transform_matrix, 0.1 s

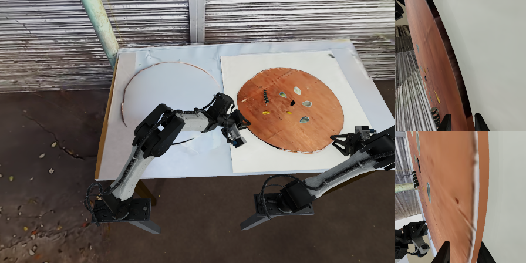R 244 -558 32, 63 59 -51, -36 -35 -86, 26. L 332 -204 30, 8 -86 -51, -4 51 -86, 24. Camera -151 24 860, 48 -1 -88, -4 -100 0
right matrix: 0.686 -0.365 0.630 0.244 -0.728 -0.353 0.588 -0.558 0.008 -0.862 -0.508 0.032; gripper: 0.026
left matrix: -0.996 -0.042 0.082 0.332 -0.093 0.509 -0.856 -0.204 -0.006 -0.859 -0.511 0.030; gripper: 0.024

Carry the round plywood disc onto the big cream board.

right matrix: 0.685 -0.380 0.622 0.243 -0.729 -0.352 0.587 -0.557 -0.005 -0.855 -0.518 0.038; gripper: 0.037
left matrix: -0.995 -0.071 0.077 0.330 -0.102 0.518 -0.849 -0.205 0.021 -0.853 -0.522 0.032; gripper: 0.037
